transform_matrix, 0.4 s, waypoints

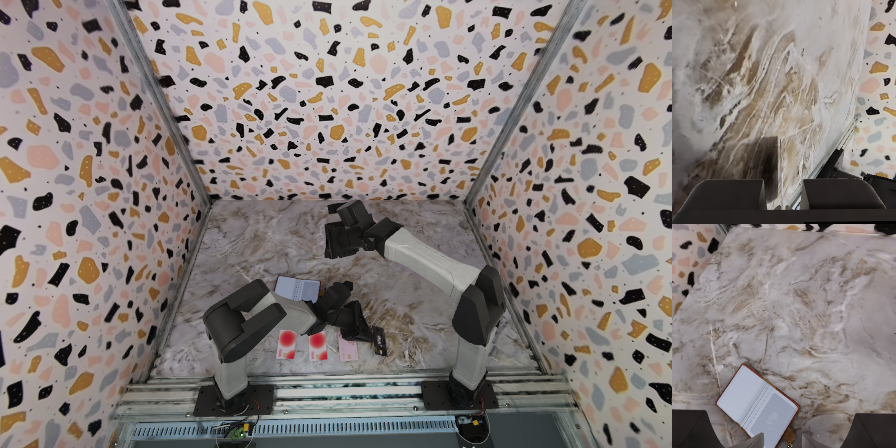R 349 43 185, 48 50 -72, 43 -85 -31, 32. L 142 -76 39, 0 -83 -56, 1 -56 83, 3. Camera -133 61 883, 66 -4 -75, -3 -100 3
right matrix: 0.764 0.433 0.478 0.349 0.166 -0.848 0.504 0.043 0.624 -0.305 -0.720 0.185; gripper: 0.032
left matrix: 1.000 0.007 0.000 0.142 0.004 -0.562 -0.827 -0.076 -0.005 0.827 -0.562 0.039; gripper: 0.003

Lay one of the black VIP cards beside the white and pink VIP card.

right gripper: 0.042
left matrix: 1.000 0.007 0.000 0.141 0.004 -0.562 -0.827 -0.067 -0.005 0.827 -0.562 0.031; gripper: 0.022
